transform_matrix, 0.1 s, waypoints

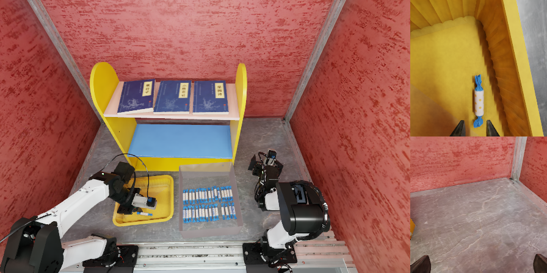R 372 -344 115, 95 -21 -23, -23 -97 -5, 93. L 164 210 71, -6 -30 -95, -99 15 1, 20. Camera -118 -62 887, 63 0 -77, -1 -100 -1
right matrix: 0.212 -0.228 0.950 0.372 -0.096 -0.973 -0.212 -0.344 0.973 -0.047 -0.228 0.115; gripper: 0.093
left matrix: -0.143 -0.988 -0.056 0.164 -0.940 0.153 -0.303 0.210 0.308 0.009 -0.951 0.071; gripper: 0.020

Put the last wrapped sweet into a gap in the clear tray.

right matrix: 0.211 -0.229 0.950 0.372 -0.098 -0.972 -0.212 -0.344 0.973 -0.049 -0.228 0.115
left matrix: -0.144 -0.988 -0.055 0.158 -0.941 0.154 -0.302 0.212 0.307 0.008 -0.952 0.045; gripper: 0.021
